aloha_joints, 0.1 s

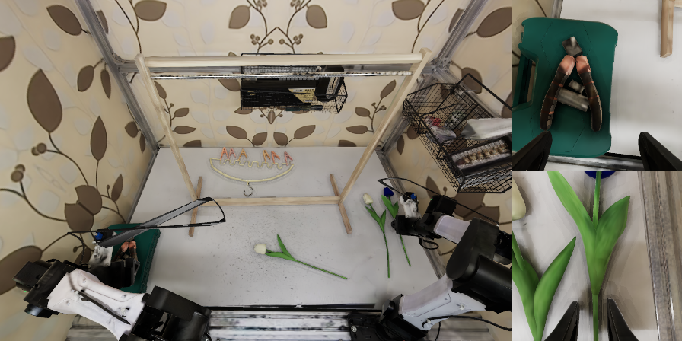R joints -33 97 47 -13 -14 -25, 322 -468 21, 49 -4 -87, -8 -100 0, 26. L joints 72 57 46 -66 28 63, 129 451 141, 51 5 -86, 11 -99 1, 85. Camera -58 63 802, 64 1 -77, 1 -100 0
[1.263, 0.997, 0.797, -1.149, 0.496, 1.105, 0.91, -0.581, 1.692, 0.814, -0.234, -0.241, -0.445, 0.28]

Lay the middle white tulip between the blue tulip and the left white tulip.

[1.263, 0.997, 0.797, -1.149, 0.496, 1.105, 0.92, -0.588, 1.505, 0.813, -0.427, -0.273, -0.503, 0.28]
